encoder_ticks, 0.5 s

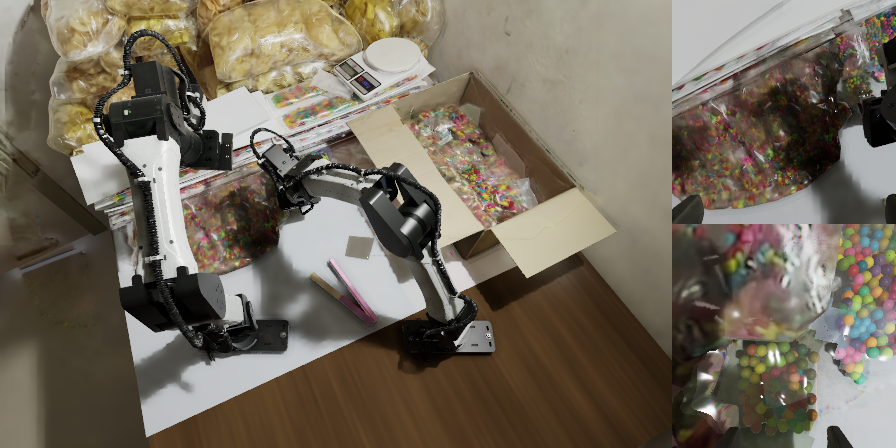R joints 50 124 93 -37 14 33, 351 125 48, 43 12 -90, 25 -97 -1, 45. L joints 12 77 98 -84 5 12, 274 276 306, 46 0 -89, 0 -100 -1, 94. Camera -198 8 896, 48 2 -88, 1 -100 -1
2619,3460,3110,1625,2211,2423,45,2189,2923,3161,1091,2108,2179,94

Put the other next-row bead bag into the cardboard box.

2626,3506,3167,1570,2237,2511,45,2189,2923,3161,1091,2108,2179,94
